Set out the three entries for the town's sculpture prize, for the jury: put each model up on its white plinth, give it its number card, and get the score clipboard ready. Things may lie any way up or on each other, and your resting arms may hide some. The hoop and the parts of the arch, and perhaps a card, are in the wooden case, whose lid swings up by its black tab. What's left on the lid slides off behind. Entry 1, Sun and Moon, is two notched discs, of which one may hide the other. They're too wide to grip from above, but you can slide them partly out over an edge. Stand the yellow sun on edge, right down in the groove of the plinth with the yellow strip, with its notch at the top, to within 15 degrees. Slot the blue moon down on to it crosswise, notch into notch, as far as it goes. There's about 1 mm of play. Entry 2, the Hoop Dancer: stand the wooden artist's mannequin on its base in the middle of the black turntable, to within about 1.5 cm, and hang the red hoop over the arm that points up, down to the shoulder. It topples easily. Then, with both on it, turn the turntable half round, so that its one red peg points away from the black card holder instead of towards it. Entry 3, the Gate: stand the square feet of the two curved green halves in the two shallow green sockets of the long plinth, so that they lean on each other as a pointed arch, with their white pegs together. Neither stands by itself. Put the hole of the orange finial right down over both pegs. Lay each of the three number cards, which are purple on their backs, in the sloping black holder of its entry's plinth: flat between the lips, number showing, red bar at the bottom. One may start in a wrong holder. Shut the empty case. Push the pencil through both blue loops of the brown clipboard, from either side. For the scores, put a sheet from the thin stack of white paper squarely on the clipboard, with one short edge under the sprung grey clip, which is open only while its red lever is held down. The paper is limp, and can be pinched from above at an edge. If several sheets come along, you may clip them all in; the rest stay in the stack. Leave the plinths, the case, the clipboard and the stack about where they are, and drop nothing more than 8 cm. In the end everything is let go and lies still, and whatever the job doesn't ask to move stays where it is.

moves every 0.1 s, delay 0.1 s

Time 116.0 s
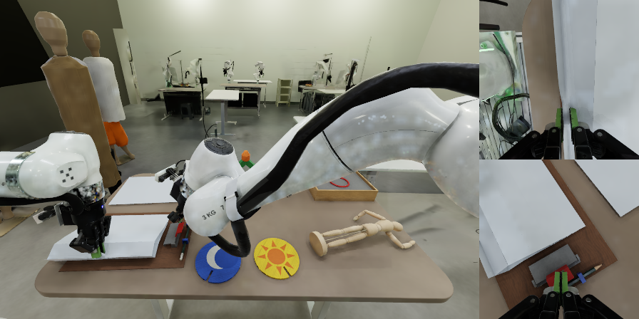C528 R454621371456587524546499589000e572522299 L402630342501598479496521598009e399511249

L500503495
L500503495
L500502495
L500502496
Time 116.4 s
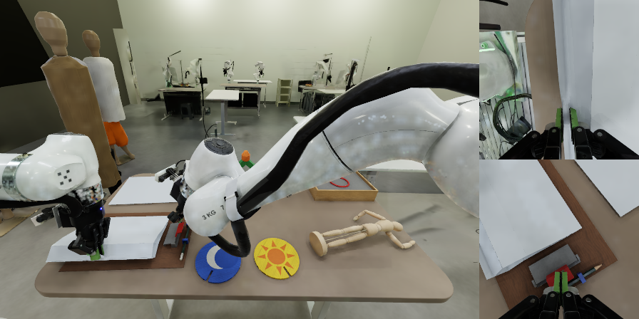C528 R454621371456587524546499589000e572522299 L403630341501598479496521598009e399512247

L500502496
L500503495
L500504494
L500504494
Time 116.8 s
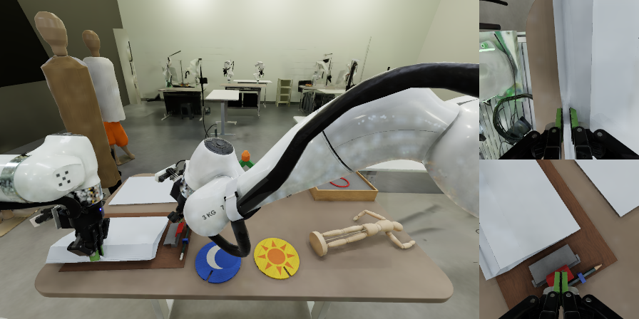C528 R454621371456587524546499589000e572522299 L403630340501598480496520598009e399512246

L500504495
L500502497
hold
L500500501
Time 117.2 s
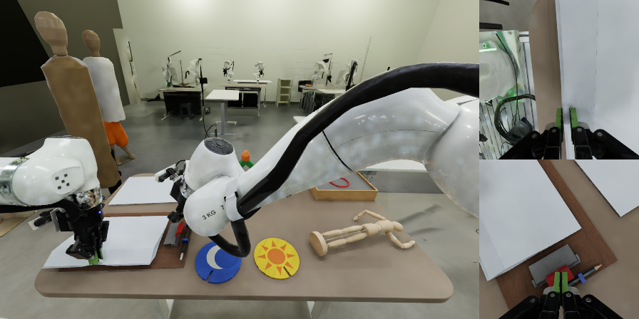C528 R454621371456587524546499589000e572522299 L403631339501598479496521598009e399513245

hold
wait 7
L500503500
L500506500
L500507500
